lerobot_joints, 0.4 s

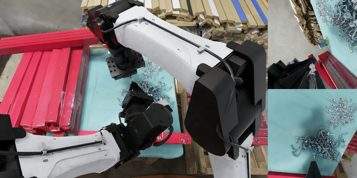R joints 40 125 114 -76 11 21, 359 24 122, 17 -11 -98, 30 -94 16, 1. L joints -59 95 33 31 -61 86, 307 10 129, 96 10 -25, -26 39 -88, 11. Camera 56 5 569, 48 1 -88, 1 -100 0
{"right_j1.pos": 39.5, "right_j2.pos": 125.3, "right_j3.pos": 114.1, "right_j4.pos": -75.6, "right_j5.pos": 11.2, "right_j6.pos": 20.7, "right_grip.pos": 1, "left_j1.pos": -58.7, "left_j2.pos": 95.4, "left_j3.pos": 33.4, "left_j4.pos": 31.0, "left_j5.pos": -60.7, "left_j6.pos": 86.3, "left_grip.pos": 12}

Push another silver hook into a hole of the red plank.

{"right_j1.pos": 39.6, "right_j2.pos": 125.5, "right_j3.pos": 114.4, "right_j4.pos": -76.0, "right_j5.pos": 11.4, "right_j6.pos": 21.4, "right_grip.pos": 21, "left_j1.pos": -58.8, "left_j2.pos": 95.1, "left_j3.pos": 33.4, "left_j4.pos": 30.5, "left_j5.pos": -60.9, "left_j6.pos": 86.1, "left_grip.pos": 0}
